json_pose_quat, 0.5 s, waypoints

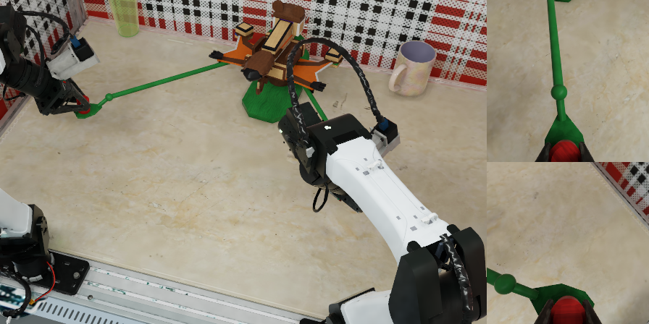R 215 -271 194, 50 -45 -74, -59 -80 10, 24. L 266 294 201, 43 -47 -77, -73 -68 1, 24. Camera -397 -216 952, 62 17 -77, 27 -96 0
{"right": {"position": [0.215, -0.271, 0.194], "rotation": [0.155, 0.892, -0.272, 0.327], "gripper": 0.024}, "left": {"position": [0.266, 0.294, 0.201], "rotation": [0.140, 0.864, -0.372, 0.308], "gripper": 0.024}}

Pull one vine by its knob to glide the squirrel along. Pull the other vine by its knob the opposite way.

{"right": {"position": [0.232, -0.293, 0.189], "rotation": [0.179, 0.874, -0.315, 0.323], "gripper": 0.020}, "left": {"position": [0.291, 0.322, 0.191], "rotation": [0.111, 0.882, -0.338, 0.308], "gripper": 0.020}}
